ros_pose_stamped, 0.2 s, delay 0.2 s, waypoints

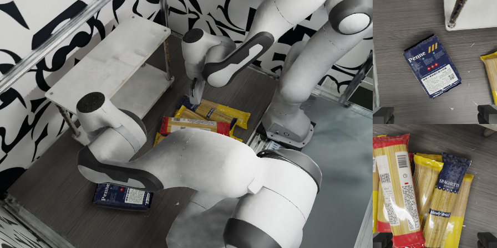R 296 -136 213, -10 -6 -99, 36 -93 2, 78. L 326 306 317, -2 3 -100, -2 -100 -3, 78. Camera -109 516 1177, 32 -43 -84, -82 -57 -2
right_pose: {position: {x: 0.2962, y: -0.1361, z: 0.2134}, orientation: {x: 0.981, y: 0.185, z: -0.055, w: 0.019}}
right_gripper: {position: 0.0780}
left_pose: {position: {x: 0.3256, y: 0.3058, z: 0.3169}, orientation: {x: -1.000, y: 0.008, z: 0.009, w: 0.014}}
left_gripper: {position: 0.0780}

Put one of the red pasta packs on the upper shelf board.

right_pose: {position: {x: 0.2850, y: -0.0747, z: 0.1644}, orientation: {x: 0.975, y: 0.209, z: -0.075, w: 0.017}}
